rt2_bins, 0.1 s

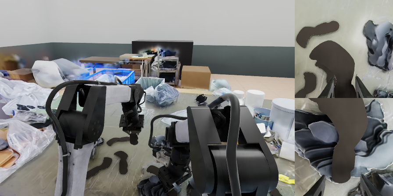R 289 -62 45, 10 13 -99, 75 -66 -1, 54. L 469 133 123, 38 4 -92, 17 -98 2, 33. Camera -170 -83 560, 90 22 -37, 23 -97 0

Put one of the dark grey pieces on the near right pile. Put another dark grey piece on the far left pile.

0 128 128 128 128 128 128 103 140 111 121 128 128 126 196
